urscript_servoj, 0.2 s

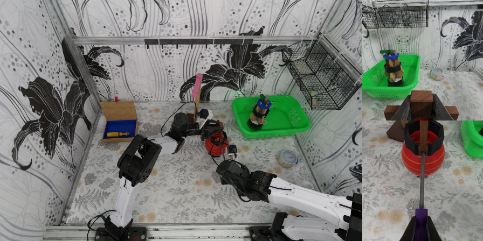R joints 56 66 42 -33 34 41, 231 -127 141, 72 6 -69, 9 -100 0, 16. L joints -33 124 76 53 52 -5, 395 -102 213, 9 -100 3, -100 -9 -1, 25. Camera -143 68 919, 63 0 -78, -1 -100 0
servoj([0.9788, 1.1446, 0.7379, -0.5831, 0.5933, 0.7201]) # right
rq_move(211) # right
servoj([-0.5696, 2.1718, 1.3267, 0.9302, 0.9031, -0.0872]) # left
rq_move(184) # left

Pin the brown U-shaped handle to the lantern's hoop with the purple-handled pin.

servoj([0.9546, 1.1618, 0.7428, -0.5504, 0.5780, 0.6898]) # right
rq_move(255) # right
rq_move(255) # left
